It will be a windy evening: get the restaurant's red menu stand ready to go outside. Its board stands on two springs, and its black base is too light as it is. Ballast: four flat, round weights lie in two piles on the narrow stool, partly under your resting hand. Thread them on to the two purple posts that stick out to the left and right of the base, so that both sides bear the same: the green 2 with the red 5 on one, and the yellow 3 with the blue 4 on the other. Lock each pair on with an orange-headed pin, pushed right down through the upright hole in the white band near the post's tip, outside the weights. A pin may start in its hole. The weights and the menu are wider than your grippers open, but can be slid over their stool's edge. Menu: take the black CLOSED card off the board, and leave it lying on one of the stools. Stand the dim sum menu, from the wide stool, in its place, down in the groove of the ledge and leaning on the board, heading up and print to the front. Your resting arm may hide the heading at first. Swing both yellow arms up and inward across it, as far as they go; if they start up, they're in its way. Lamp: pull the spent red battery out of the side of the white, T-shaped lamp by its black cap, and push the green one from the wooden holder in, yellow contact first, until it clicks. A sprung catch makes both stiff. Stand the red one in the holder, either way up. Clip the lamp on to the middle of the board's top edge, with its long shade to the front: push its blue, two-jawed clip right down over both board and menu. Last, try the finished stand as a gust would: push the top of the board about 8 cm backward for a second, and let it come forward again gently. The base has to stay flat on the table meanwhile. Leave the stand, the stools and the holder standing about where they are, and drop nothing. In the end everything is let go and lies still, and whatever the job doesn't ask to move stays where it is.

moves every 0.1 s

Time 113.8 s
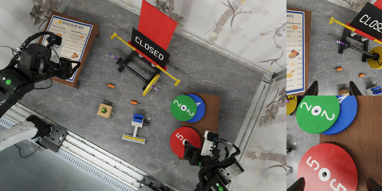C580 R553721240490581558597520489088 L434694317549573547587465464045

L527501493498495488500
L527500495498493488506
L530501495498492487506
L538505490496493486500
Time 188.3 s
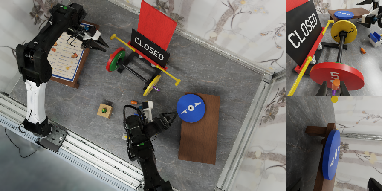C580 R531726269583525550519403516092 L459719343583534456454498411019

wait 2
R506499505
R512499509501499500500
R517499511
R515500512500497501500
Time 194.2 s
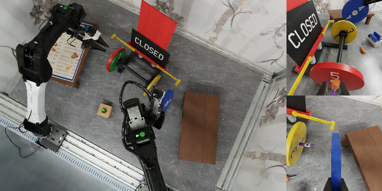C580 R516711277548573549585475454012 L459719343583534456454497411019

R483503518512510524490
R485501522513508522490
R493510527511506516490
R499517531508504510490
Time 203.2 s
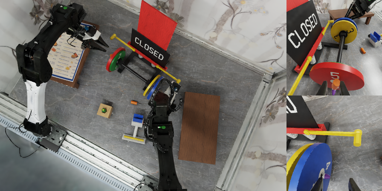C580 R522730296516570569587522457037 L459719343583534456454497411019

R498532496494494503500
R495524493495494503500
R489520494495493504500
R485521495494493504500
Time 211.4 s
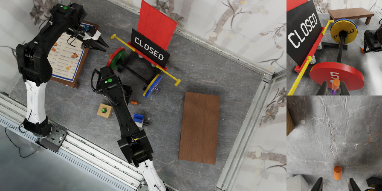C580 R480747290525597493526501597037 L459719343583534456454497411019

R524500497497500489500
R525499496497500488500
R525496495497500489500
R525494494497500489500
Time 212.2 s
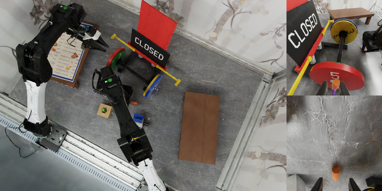C580 R483748289530595492525500597037 L459719343583534456454497411019

R515495495498501494500
R510496497498501496500
R506497498
R502498499
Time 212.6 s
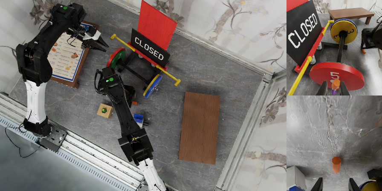C580 R486747288535593490525501597037 L459719343583534456454497411019

hold
R498501500
R498501500
R498501500
R498501501
R498501501
hold
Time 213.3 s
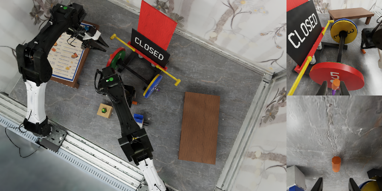C580 R486747289535593490525501597037 L459719343583534456454497411019

hold
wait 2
R500506501501500501496
R501511501
R501514501
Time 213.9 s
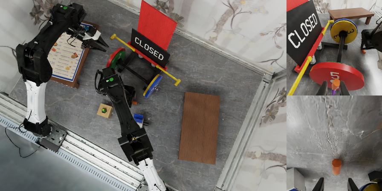C580 R486748288535593490525501597034 L459719343583534456454497411019

R501511502
R501509503
R502510503
R502511501
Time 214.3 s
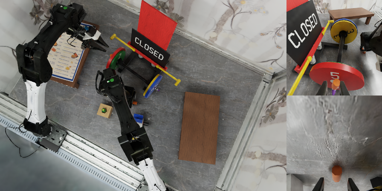C580 R486751288535593490525501597034 L459719343583534456454497411019

R502511502500500500500
R502511501
R502509501
R502506502
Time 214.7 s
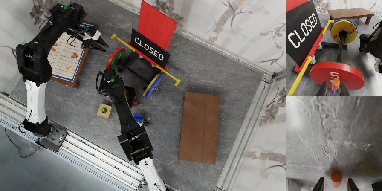C580 R487753288535593490525501597034 L459719343583534456454497411019

R502505501
R502505500
R502505500
R502505500
R502503500500500500466
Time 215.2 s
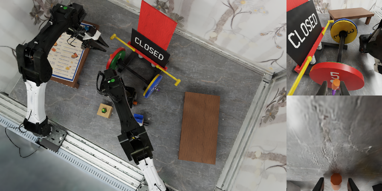C580 R487754289535593490526501597024 L459719343583534456454497411019

R501502501500500500466
R500501500500500500487
R500501500500500500487
R500501500500500500487
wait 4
R496490502501500504490
R492480504502500507490
R495467504505501514490
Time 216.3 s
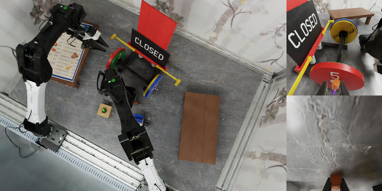C580 R487754289533594489526502596013 L459719343583534456454497411019

R497454503508502520490
R500446502511503524490
R500442504514503527490
R498447505515503528490
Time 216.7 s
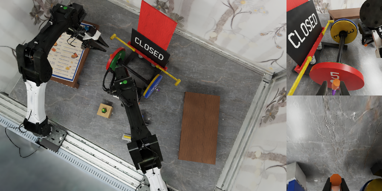C580 R491744287514599494532502595013 L459719343583534456454497411019

R497454505515503528490
R497458506515503527490
R496458507516502527490
R496457508518502527490
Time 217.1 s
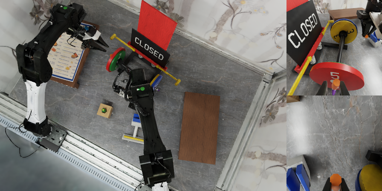C580 R494737286494600501538501592013 L459719343583534456454497411019

R497456508519503527490
R498457508520503527490
R498457509521503526490
R499459510522502526490
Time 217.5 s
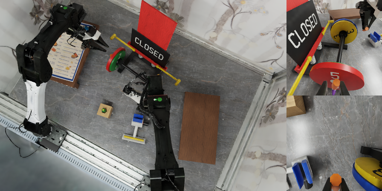C580 R498731285470594516547500588013 L459719343583534456454497411019

R500460511522501526490
R503461513523500526490
R505461514523500526490
R506461515524499526490
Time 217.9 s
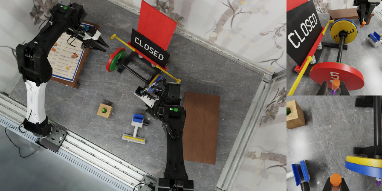C580 R503728285454584528552500585013 L459719343583534456454497411019

R507460516524499525490
R509460518525499525490
R511459519525498524490
R515462523525499523490
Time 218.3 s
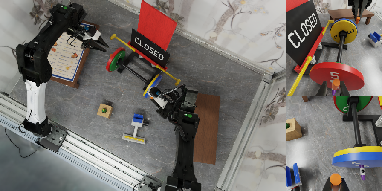C580 R509725288439567542557500582013 L459719343583534456454497411019

R518465527523499522490
R510474522517498516490
R506485521513498515490
R503487520511498513490
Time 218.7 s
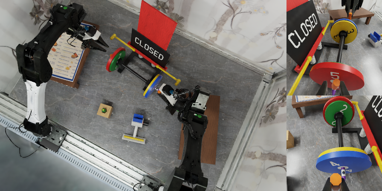C580 R516722294432550553560498580013 L459719343583534456454497411019

R504488520511498512490
R503488515509498509490
R498487512508498507490
R492487510507497505490
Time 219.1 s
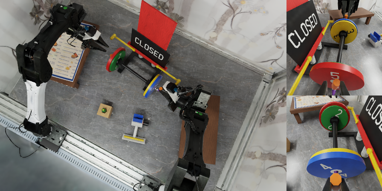C580 R518724299428542556561499579013 L459719343583534456454497411019

R490490508506497504490
R490494507504497504490
R488495506504497503490
R486494506504497503490
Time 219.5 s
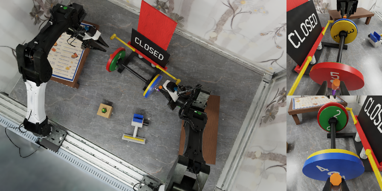C580 R517726301428540556561499579013 L459719343583534456454497411019

R486494506504497503490
R489492506504497503490
R491491505504497502490
R492491503503497502490
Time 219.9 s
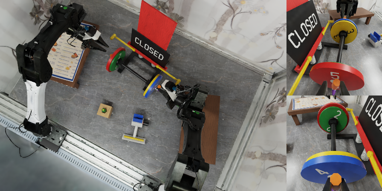C580 R516727301427539557561499579013 L459719343583534456454497411019

R492491502503497502490
R492491502503497502490
R492490502503497502490
R493491502503497502490
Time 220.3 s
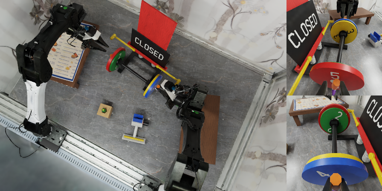C580 R515726301426538556560499580013 L459719343583534456454497411019

R495492502502498501490
R499493502
R500494502
R501495502
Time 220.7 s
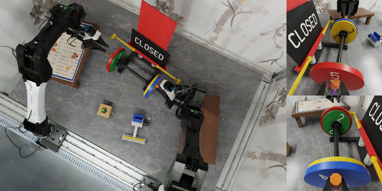C580 R514726301425537555559499581013 L459719343583534456454497411019

R501495502
R501497501
R501498501
hold
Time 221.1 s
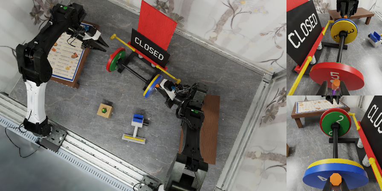C580 R514725302425537555559498581013 L459719343583534456454497411019

hold
hold
hold
hold
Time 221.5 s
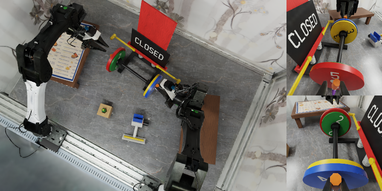C580 R514724302425537555559498581013 L459719343583534456454497411019

hold
hold
R501502500501501501490
R502504499
R502504499
